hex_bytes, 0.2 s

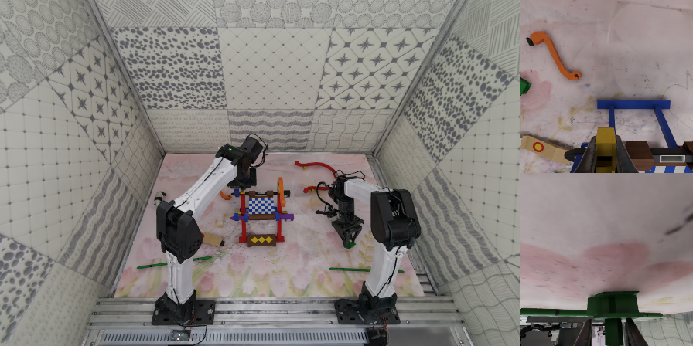R 355 847 354, 20 85 -48, 92 1 40, 30. L -63 687 511, -2 94 34, 100 0 3, 16. Camera 881, 0 77 64, 100 0 0

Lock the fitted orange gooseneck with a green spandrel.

8018028057FE808800AC5800800800800800800FFF
